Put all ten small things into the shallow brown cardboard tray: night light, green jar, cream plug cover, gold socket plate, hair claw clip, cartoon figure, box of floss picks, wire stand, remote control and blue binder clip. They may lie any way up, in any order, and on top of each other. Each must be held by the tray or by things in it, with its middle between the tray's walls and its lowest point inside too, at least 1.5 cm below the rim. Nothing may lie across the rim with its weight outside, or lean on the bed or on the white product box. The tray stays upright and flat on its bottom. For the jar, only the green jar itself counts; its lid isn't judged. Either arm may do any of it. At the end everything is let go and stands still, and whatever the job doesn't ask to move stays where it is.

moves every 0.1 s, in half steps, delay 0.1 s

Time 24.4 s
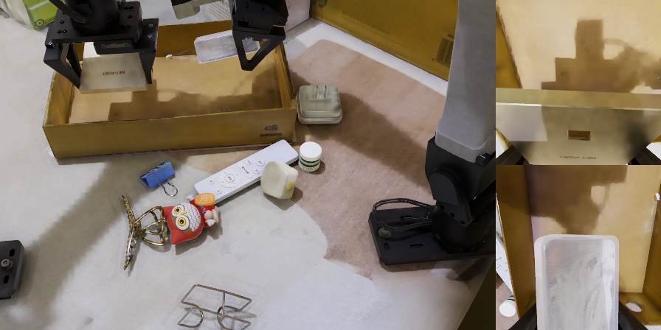C550 R494618401478597495489502599060 L452619388502600501600498507088

L488502499499496508500
L492500497
L494500496
L496500496
L498498496
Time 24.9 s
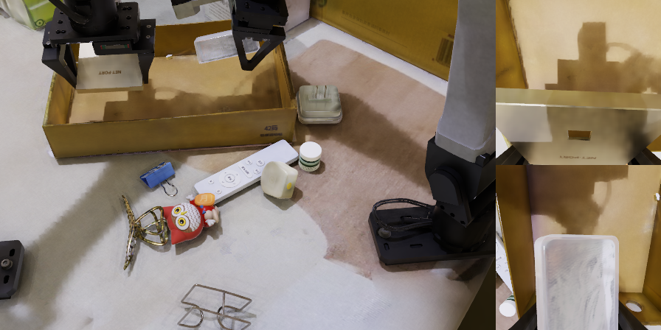C550 R494618401478597495489502599060 L450620388498600502600501510088

L498498496
hold
hold
L502496500
L504496502
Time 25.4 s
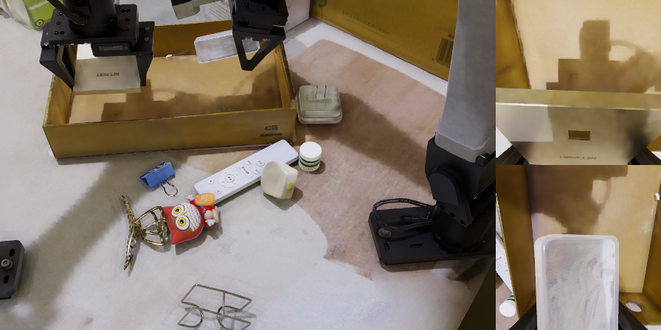C550 R494618401478597495489502599060 L450620388497600501600503510088

L504496502
L504496502
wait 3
R494516508506502502500 L510518507502498496500
R487532515510502507500 L517538513505496492500
R489554511508500505500 L517560511502494494500
R496570506 L516580507500492494500
